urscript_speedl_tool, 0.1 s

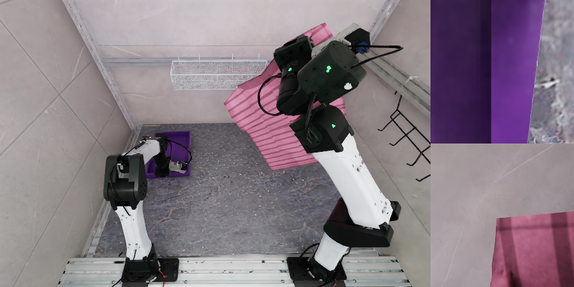R 196 158 435, 29 -23 93, 61 79 1, 11. L -247 783 441, 0 100 -2, 7 -2 -100, 8. Camera 801, 0 77 64, 100 0 0

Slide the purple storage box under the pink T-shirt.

speedl(in_tool([-0.005, 0.003, 0.003, 0.00, 0.00, 0.00]), a=5) # right
rq_move(255) # right
speedl(in_tool([0.000, 0.000, 0.000, 0.00, 0.00, 0.00]), a=5) # left
rq_move(255) # left
